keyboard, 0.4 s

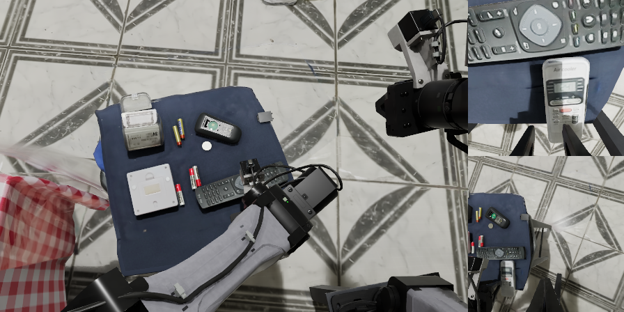R 219 490 238, -29 87 41, 94 18 28, 0. L 47 686 84, -3 99 10, 97 1 23, 31. Camera 716, 0 95 31, 100 0 0

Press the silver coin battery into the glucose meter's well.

R> a28 f36 w5 q3 j6 L> a26 w29 k1 e6 j1 x1
